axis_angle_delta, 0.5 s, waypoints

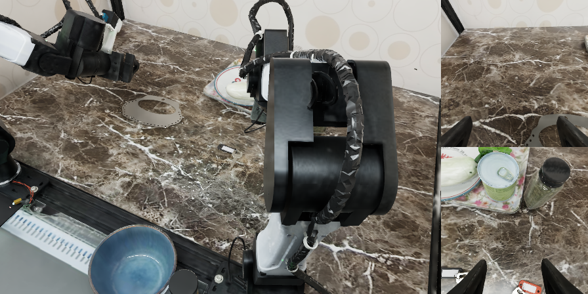R 336 -206 113, 63 -5 -77, 4 -99 10, 63. L 354 244 118, 86 14 -49, 12 -99 -8, 88. Camera -226 -319 592, 63 30 -71, 44 -90 1

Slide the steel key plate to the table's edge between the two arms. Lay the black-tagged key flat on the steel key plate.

right position: -4.3 5.1 -2.2; rotation: 0.01 1.00 -0.01 19.5; gripper: 4.3
left position: -1.3 -4.4 -3.2; rotation: -0.18 0.98 0.01 15.4; gripper: 8.0
